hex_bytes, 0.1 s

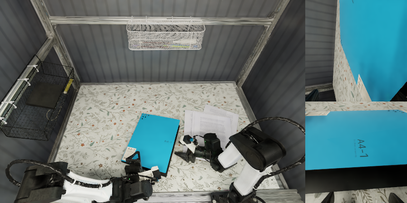R 140 845 367, -84 41 35, 39 1 92, 65. L -63 800 285, 18 38 91, 13 91 -40, 90. Camera 880, 0 78 63, 100 0 0

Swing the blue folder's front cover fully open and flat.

80080080080080080054B80080380280080080010C
